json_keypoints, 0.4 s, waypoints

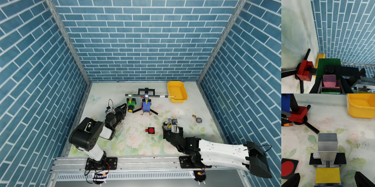R 198 -157 94, 84 11 -53, 13 -99 0, 87. L 361 165 134, 90 -43 -6, 8 3 100, 30. Camera -127 61 877, 64 -2 -77, -2 -100 1
{"right": {"points": [97.0, -170.2, 157.3, 190.7, -103.5, 93.6, 204.9, -210.0, 93.5]}, "left": {"points": [252.6, 216.5, 140.8, 362.7, 165.7, 158.6, 358.8, 164.3, 109.1]}}

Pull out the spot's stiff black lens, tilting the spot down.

{"right": {"points": [97.0, -170.4, 157.0, 190.6, -103.3, 93.4, 205.0, -210.2, 93.2]}, "left": {"points": [206.8, 236.7, 145.3, 316.9, 185.8, 163.1, 312.9, 184.4, 113.2]}}
